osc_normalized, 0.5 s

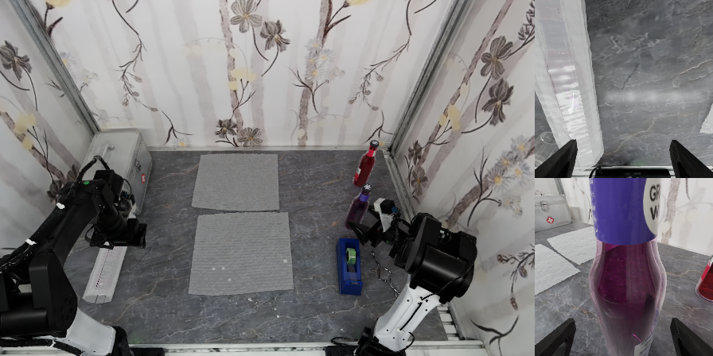R 379 -352 86, 73 66 -19, 66 -75 -4, 86. L 272 330 116, 0 -1 -100, 0 -100 1, 84. Camera -120 -48 891, 63 -1 -78, -1 -100 1

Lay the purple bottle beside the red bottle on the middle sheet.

[0.019, 0.018, 0.000, 0.011, -0.003, 0.012, 0.14, 0.000, 0.000, 0.000, 0.000, 0.000, 0.000, -0.79]
